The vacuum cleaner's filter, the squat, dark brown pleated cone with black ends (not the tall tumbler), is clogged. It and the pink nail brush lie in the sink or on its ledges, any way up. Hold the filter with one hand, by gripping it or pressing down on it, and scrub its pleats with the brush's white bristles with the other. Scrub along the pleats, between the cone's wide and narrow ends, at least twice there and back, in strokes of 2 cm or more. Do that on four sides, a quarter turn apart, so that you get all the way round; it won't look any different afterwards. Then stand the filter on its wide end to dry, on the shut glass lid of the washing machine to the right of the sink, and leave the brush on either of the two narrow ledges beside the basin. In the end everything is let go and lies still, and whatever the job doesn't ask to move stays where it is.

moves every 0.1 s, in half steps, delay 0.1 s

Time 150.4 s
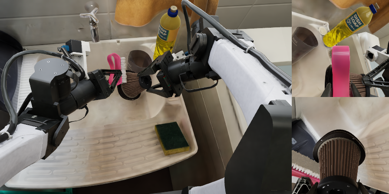C562 R505618320429569510558566452046 L489614323563531571563426477022

R505502502 L502494423474502503490
R501502502525476495490 L495476438478502506490
R497502499547454490490 L487460473488504507490
R492502498575424487490 L482466501487508510490
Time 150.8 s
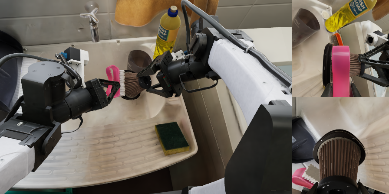C562 R505618320428569509561569462046 L488612314563543565564425487022

R488502495593404486490 L479468507487514510490
R485502494607392486490 L479470512490518510490
R483502494613386484490 L481482511485520511490
R481502495616384485490 L483488507483520510490
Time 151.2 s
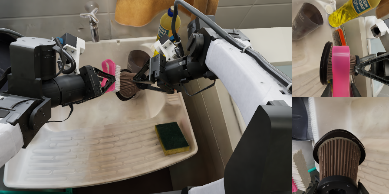C562 R503618319428569506568568528046 L485607316564554555568427493022

R481502495617384487490 L484488509484520509490
R484502495619384490490 L484488512484518509490
R484502495620382489490 L484492512483518507490
R484502495620384492490 L485498511482516505490
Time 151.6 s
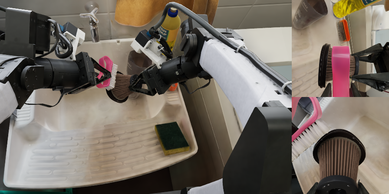C562 R500619319428570503535532588046 L482605317565564541571429498022

R481502495618386493490 L485502511481516504490
R485500497607398495490 L489508509482514501490
R486502496597408496490 L491510508487514501490
R492502498570434497490 L495510503492510498490
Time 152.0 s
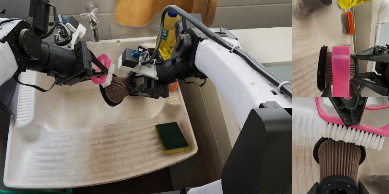C562 R497618319428569502484480597046 L480605319566570529572431502022

R495502498549454498490 L497508499496508498490
R498504501529474498490 L498506497
R498504501515486498490 L498506497
R501504502508494498490 L496506498
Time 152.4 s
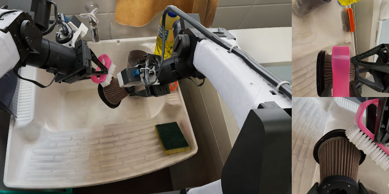C562 R496617319428569502466462586046 L481605319566570527572431500022

R501504502 L496508498
R501504502 L496506498
R501504502
R500504500
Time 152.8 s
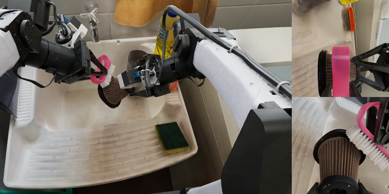C562 R496617319427569503465460585046 L480606319567569526572430501022

R500504500
R502504499
R503504498
R504504500
R502504499
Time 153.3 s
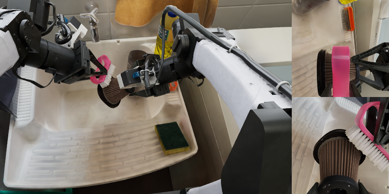C562 R495617319428569503465460585046 L480605319567569526572430500022

R502504499
hold
hold
hold
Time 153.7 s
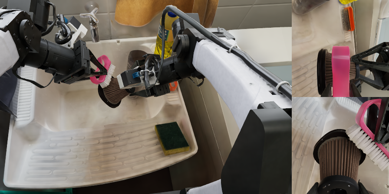C562 R496618319428570503465460585046 L480606319567570526572431501022

L502504495499498503490
L503506489498498505490
L505508484497496506490
L507510480498496508490
L508510477498496508490
L508502482501496506490
L509502488503498505490
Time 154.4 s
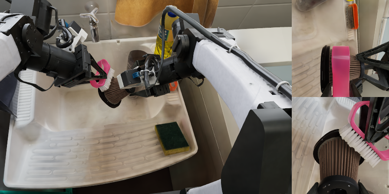C562 R496618319428570503465460585046 L480608317565572525574432503022

L512504489
L514508488
L515508487
L515508487
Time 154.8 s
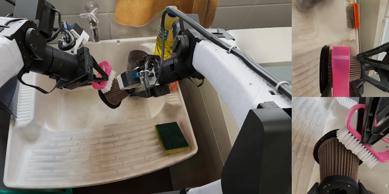C562 R496618319429570503465461585046 L481609317565572525574433503022

R498496501 L515510487
R497494499 L517512486
R496494500 L518514483
R500500500500500500490 L500500500500500500490
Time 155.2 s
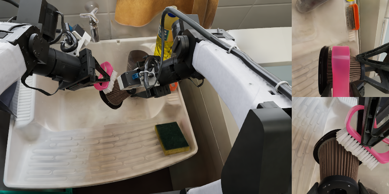C562 R497619319430571503464462585046 L482610317564572527574433502022

R500500500 L500500500
hold
L504500500
L522494499
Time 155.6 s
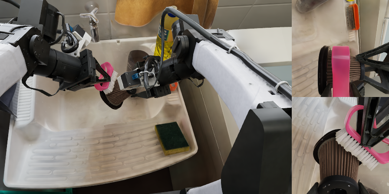C562 R497619319430572503464462585046 L483610317564572526574433502022

L537488497
L549480498
L556476498
R498496501 L543480499
R498496501 L529486498
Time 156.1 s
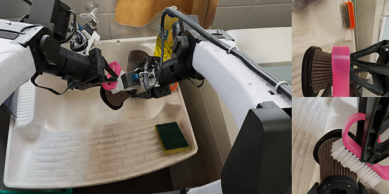C562 R497620319431572503464462585046 L488608317565572526574433501022

R498496501 L490508499
R498496501 L461526499
R498496501 L442538498
L431548495
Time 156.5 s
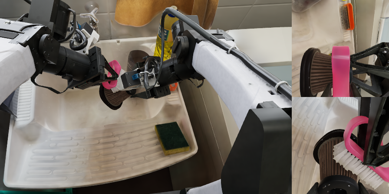C562 R496619319429570502465462585046 L484609318565571528573432503022

R504502502 L457538492
R505504504 L480528488501506502490
R505504504 L520508486499504503490
R505504504 L549494486496502505490
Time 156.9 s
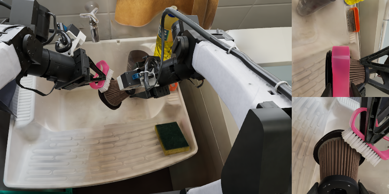C562 R496619319428570502465461585046 L479611318566570528572431501022

R505504504 L568484487496500505490
L580470487
R496494500 L557470491
R493492499 L537478493
